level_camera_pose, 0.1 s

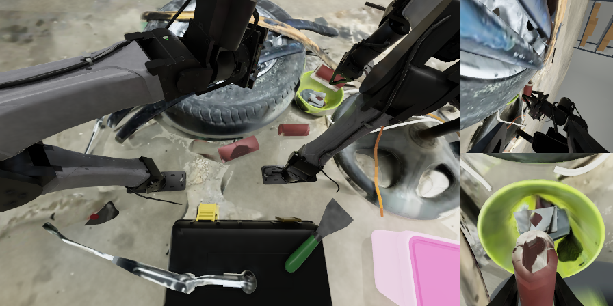R 400 421 423, -6 99 14, -54 8 -83, 35. L 79 275 341, 60 44 67, 13 -88 46, 69. Camera 568, 4 95 30, 100 -4 0
R600605356494599514446508417035 L520569335560544567513412546069

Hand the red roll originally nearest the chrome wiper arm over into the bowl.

R603617356496600508442504419033 L520569335560544567513412546070
